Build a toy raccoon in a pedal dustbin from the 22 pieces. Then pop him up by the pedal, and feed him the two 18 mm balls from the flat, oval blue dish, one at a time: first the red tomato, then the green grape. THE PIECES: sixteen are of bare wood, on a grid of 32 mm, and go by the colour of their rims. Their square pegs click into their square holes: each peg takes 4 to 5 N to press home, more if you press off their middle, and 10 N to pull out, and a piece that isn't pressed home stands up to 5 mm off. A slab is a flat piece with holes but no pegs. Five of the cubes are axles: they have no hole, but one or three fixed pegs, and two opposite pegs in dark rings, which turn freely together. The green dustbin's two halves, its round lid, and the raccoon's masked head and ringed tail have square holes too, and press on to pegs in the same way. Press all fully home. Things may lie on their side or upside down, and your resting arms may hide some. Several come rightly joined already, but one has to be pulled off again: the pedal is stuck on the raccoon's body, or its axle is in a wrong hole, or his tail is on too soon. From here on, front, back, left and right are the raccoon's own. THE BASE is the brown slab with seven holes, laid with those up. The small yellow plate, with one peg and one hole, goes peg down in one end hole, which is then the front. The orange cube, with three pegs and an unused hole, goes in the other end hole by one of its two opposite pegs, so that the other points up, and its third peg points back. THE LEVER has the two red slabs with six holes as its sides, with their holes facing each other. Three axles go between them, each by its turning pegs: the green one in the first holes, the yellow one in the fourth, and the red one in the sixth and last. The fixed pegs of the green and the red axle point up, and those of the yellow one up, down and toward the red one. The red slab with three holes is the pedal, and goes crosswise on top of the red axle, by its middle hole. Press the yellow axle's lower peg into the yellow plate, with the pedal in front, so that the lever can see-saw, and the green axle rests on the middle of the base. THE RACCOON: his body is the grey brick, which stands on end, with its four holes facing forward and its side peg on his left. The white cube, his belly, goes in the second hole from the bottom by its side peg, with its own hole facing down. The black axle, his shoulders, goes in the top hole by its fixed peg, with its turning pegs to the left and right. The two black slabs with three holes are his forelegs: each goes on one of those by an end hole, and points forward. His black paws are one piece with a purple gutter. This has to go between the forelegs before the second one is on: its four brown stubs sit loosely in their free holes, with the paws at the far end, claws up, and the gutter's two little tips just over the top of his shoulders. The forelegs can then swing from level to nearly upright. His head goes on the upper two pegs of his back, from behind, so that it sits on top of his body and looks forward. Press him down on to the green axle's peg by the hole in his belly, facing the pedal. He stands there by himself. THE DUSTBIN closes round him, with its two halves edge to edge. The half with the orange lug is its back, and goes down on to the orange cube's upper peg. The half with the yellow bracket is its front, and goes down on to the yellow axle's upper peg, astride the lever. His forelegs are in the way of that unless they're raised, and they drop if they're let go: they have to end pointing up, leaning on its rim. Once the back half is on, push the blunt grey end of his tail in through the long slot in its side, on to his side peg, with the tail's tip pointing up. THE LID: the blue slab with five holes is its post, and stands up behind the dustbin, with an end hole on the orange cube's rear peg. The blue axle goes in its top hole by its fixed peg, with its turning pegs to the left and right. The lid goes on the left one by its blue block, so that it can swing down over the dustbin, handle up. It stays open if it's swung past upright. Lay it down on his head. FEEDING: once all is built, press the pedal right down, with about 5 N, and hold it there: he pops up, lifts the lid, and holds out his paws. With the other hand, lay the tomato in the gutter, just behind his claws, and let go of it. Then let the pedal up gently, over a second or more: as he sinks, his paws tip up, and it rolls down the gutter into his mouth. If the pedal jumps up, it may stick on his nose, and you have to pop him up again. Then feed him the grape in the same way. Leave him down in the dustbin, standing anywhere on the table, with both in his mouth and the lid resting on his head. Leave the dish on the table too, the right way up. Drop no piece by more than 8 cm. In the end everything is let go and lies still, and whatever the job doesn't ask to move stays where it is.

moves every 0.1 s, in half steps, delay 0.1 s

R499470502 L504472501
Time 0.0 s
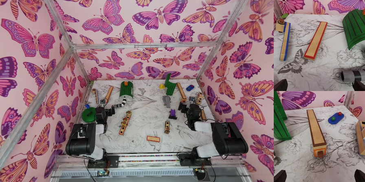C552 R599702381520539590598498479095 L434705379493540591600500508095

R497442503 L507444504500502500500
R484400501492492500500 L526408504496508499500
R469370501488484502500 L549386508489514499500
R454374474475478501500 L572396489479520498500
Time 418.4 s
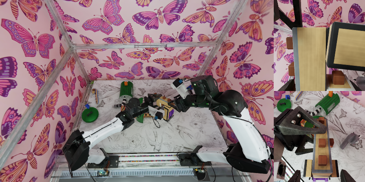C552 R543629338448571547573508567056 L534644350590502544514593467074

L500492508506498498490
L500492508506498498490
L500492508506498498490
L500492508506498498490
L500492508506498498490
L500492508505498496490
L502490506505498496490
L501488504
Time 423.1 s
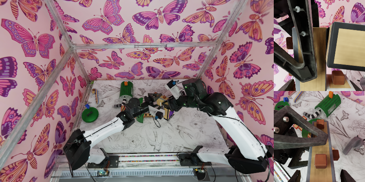C552 R538638344447569549574510566056 L535643350589499545516594470074

R499502502499498498460
R500500500502498499463
R502500501502500499470
R502500501502500499470
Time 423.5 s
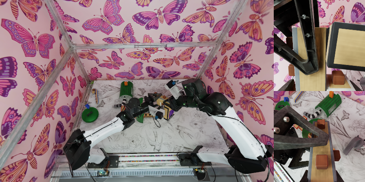C552 R537638344447570548574511567031 L535643351589499545516594470074

R502500501501500498470
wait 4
L500500500500500500520
L500500500500500500520
L500500500500500500518
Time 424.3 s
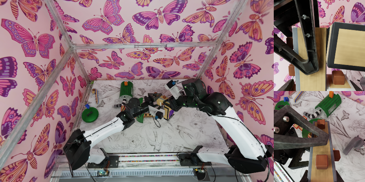C552 R537638344447570548574511567031 L535643351589499545516594470075

R499494498 L502510499
R499494496 L502512499
R499494496 L500512500
R499494496 L500512500
R499494496 L500512500
R499494496 L500512500
R499494496 L500512500
R499494498 L500512500
R499494498 L500512500
R499494498 L500512500
R499494498 L500512500
R499494498 L500512500
R499494498 L500512500
R499494498 L500512500
R499494498 L500510500
R499494498 L501510502
R499494498 L501510502
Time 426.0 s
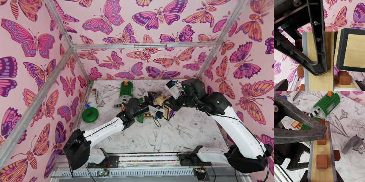C552 R538639345448571549574509566031 L535641351589497545517594471093

R499496498 L500510500
L500510500
L500510500
L499510502
L500510500
L500508500
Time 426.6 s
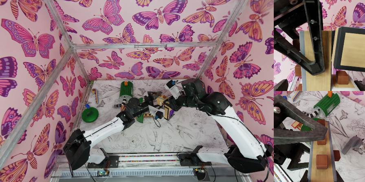C552 R538639345448570549574509566031 L535641351589497545517594471093

L500508500
L499506502
L498506501
L500506500
L500506500
L500506500
L500506500
R512500511497510503490 L474506489
R524500518493520504490 L448506480496498501500
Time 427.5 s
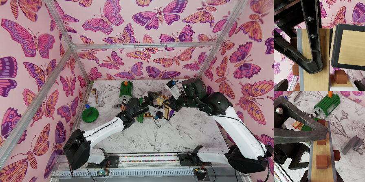C552 R538638345448570549574509566031 L535642351589498545517594471093

R540498528488532508490 L431514471486498494500
R552498532485542511490 L426524468473498487500
R559498534481548514490 L444540475461500481500
R556502533479550515490 L461548483455500476500
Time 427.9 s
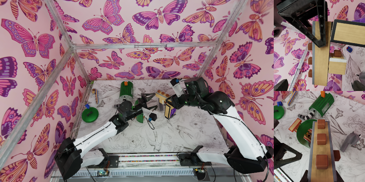C552 R542638348451570552582515556031 L524641347588496548522592467093

R553506530477550515490 L474552489454500472500
R549508529476550516490 L476548491455498470500
R540516530472550519490 L474544491461498468500
R535524531470548519490 L470542490465496467500
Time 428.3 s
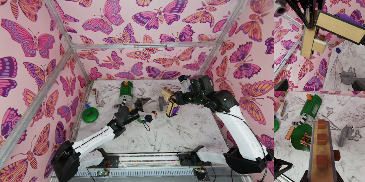C552 R550637351457571556590527535031 L521650344587498549530580448093

R524532530468546520490 L470540490467496468500
R517536528467544523490 L470538490470496469500
R508538525463542524490 L474528491475496472500
R503540524464542526490 L478524490479496473500
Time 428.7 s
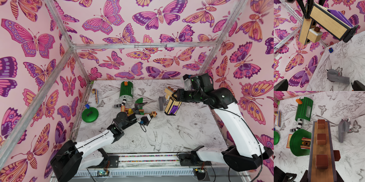C552 R553640355461574555591540511031 L517658342586497550539566436093

R497544524462542526490 L489516497482498476500
R494546523462540526490 L499516502483498480500
R494548523460540527490 L509512508487498485500
R492552523460540527490 L511512509491498490500
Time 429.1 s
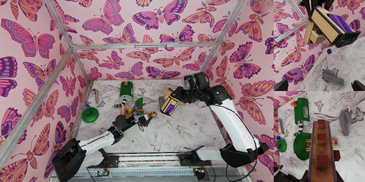C552 R552644357461577550585551488031 L516661342585493552546557432093

R490554522460540525490 L507508504494500494500
R489556520460538525490 L504502501
R489554520461536522490
R489554520463536522490
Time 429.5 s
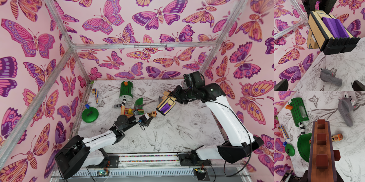C552 R550648359459580544574557466031 L517662343585493553548554430093

R491550519466532519490
R493546517469530516490
R496538516476522511490
R498538515478520509490
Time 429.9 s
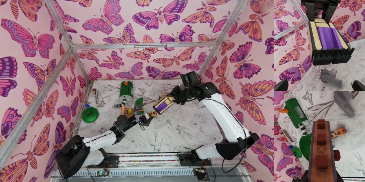C552 R548652360457582539563558449031 L517662343585492553548553430093

R498540513478520509490
R500538513481516506490 L498504501
R500538513480516504490 L498506501
R502538512480514504490 L500506500
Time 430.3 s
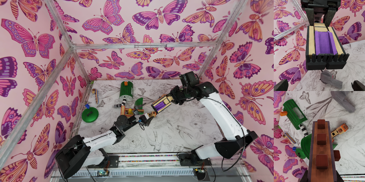C552 R547654361456582537557557442031 L518661343585491553549553430093

R502536512480514504490 L500506500
R501536510480514504490 L498506501
R503532510484512503490 L498506499
R505528509488508502490 L498506499
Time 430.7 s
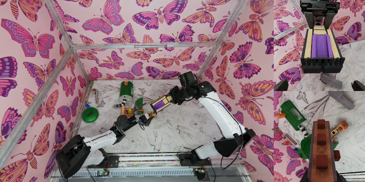C552 R546656361455583534552555435031 L518661343585491553549553430093

R505526509489506499490 L498506499
R507528508491506499490 L498506499
R506528506491504499490 L498506499
R506528506491504499490 L499506498
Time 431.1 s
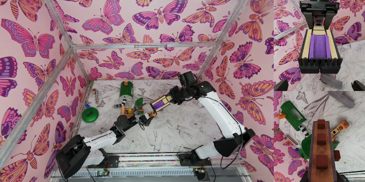C552 R546656362455582534551555434031 L518661343585491553549553430093

R506526506491504499490 L499506498
R506526506491504499490 L499506498
R506526506491504499490 L498504499
R506526506491504497490 L498506499
R508526506491504497490 L500504500
R508526506491504497490
R508526506491504497490
R508526506491504497490
R508526506491504497490
R506524505493504498490
R504518501493502498490
